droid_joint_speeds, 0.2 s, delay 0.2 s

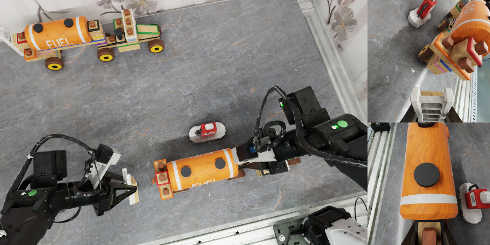R joints 10 76 48 -52 -44 -75, 210 -149 128, -1 70 -71, 100 -1 -2, 31. L joints -8 85 38 -35 58 32, 213 135 92, -2 -84 -54, -69 -37 62, 31. Camera 162 7 759, 26 -6 -96, -22 -98 0

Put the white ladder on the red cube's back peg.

[0.00, 0.00, 0.00, 0.00, 0.00, 0.00, 1.00, 0.02, -0.01, -0.10, 0.18, 0.24, 0.57, 1.00]
